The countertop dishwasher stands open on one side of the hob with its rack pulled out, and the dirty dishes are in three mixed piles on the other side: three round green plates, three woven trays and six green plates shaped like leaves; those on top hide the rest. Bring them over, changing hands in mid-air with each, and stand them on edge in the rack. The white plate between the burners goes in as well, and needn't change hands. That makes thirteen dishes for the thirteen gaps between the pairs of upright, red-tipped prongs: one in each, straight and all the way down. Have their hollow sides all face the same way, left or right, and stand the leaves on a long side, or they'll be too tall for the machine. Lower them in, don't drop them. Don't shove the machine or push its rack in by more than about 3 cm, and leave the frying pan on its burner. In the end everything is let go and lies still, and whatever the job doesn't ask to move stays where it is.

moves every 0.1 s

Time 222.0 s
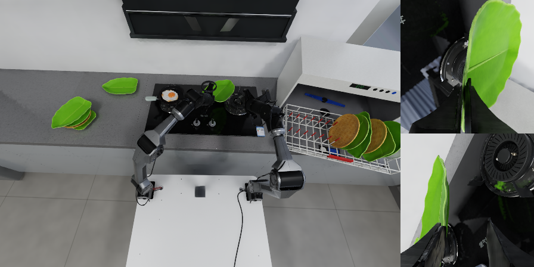C561 R554667392473559576539579453040 L519670396544570556527430566004

R481492499502499504500 L503501508504500500497
R481492499502499504500 L503499508504500500497
R487494499502499502500 L503499508504500500497
R491496502502499501500 L503499507504500500497
R492497503502499500500 L504499507504500500497
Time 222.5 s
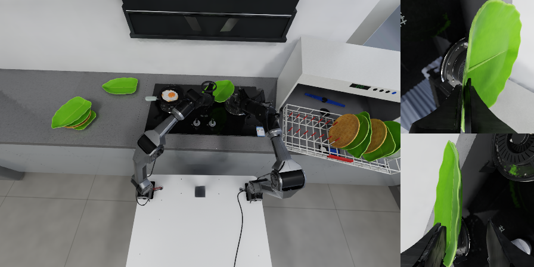C561 R546666392468556577534582454040 L519671396543570556527430566004

R493498504502499500500 L504499507504500500497
R493499504 L503499507504500500497
R494499504501499500500 L503499508505500500497
R494499504 L503499508504500500497
R495498504502499500500 L503499508504500500497
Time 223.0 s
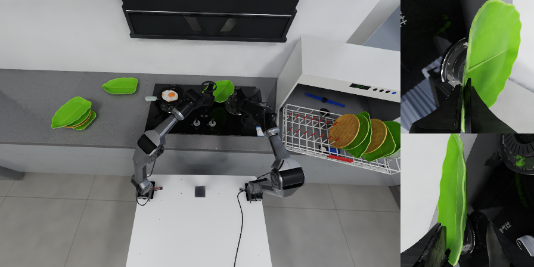C561 R542666393465555576531583455040 L519671396543570556527430567004

R496498504 L503499508505500500497
R499497503 L504499507505500500497
R501498502 L504499507504500500497
R502497502 L503498508505500500497
R502497502 L503497508505500500497
R502497501 L503498508505500500497
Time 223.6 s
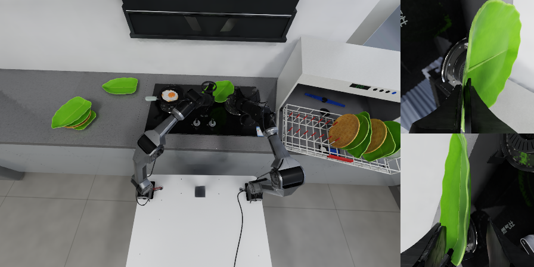C561 R541667394465554577530584455040 L519671396543571556527430567004

R503497501 L503498508505500500497
R503497501 L503498508505500500497
R503497501 L503498508505500500497
R503497501 L503498508505500500497
R503497501 L503499507504500500497
R503497501 L502500505
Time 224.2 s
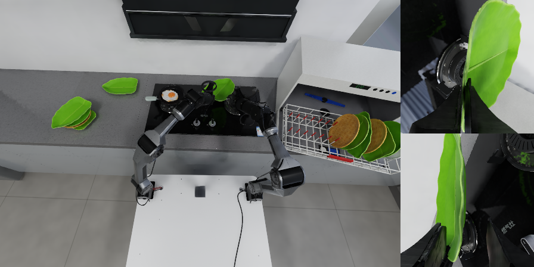C561 R541667394465554577530584455040 L519670397544568559526428564004

R503497501 L502501502
R502497501 L502501501
R501497501
R501497501
R501497501
R501497501
R501497500
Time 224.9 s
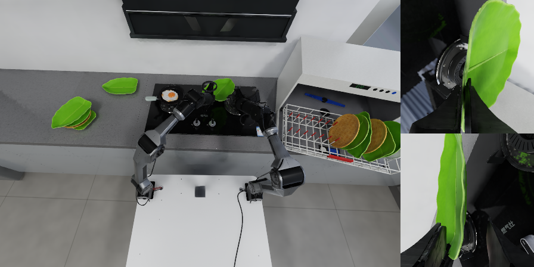C561 R541667394465554577531584455040 L520671398543568559527428564004

R501497501
R501497501
R501497500
R501497500
R501498500
R501498500
R501498500
R501498500
R501498500
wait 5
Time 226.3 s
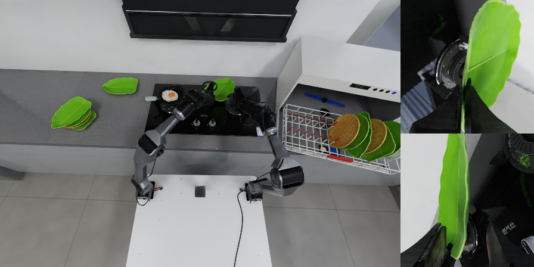C561 R541666394465553577532584457040 L520671398543568559527428564004

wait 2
R497503506500502500500
R494505512500504501500
R494504511500504502500
R494504511501502502500
R494503511
